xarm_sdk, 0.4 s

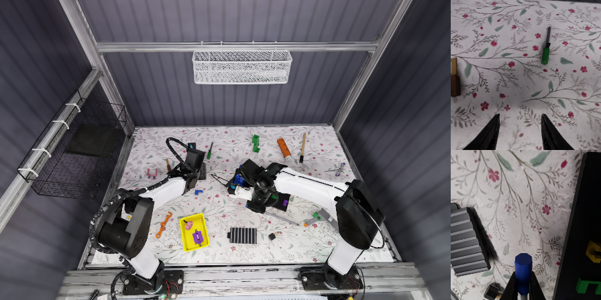R 237 -55 75, 3 13 -99, 94 -35 -2, 15. L 411 181 96, 71 2 -70, 3 -100 0, 46. Camera -123 62 872, 63 -1 -78, -2 -100 0
right.set_servo_cartesian([237.2, -55.4, 75.4, -179.1, -7.6, 69.7])
right.set_gripper_position(131)
left.set_servo_cartesian([411.0, 180.5, 95.9, 179.7, -45.5, 1.9])
left.set_gripper_position(407)

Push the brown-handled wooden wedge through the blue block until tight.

right.set_servo_cartesian([242.7, -28.3, 42.6, -180.9, -1.5, 74.5])
right.set_gripper_position(0)
left.set_servo_cartesian([427.3, 232.0, 85.4, 178.7, -52.9, 11.0])
left.set_gripper_position(410)
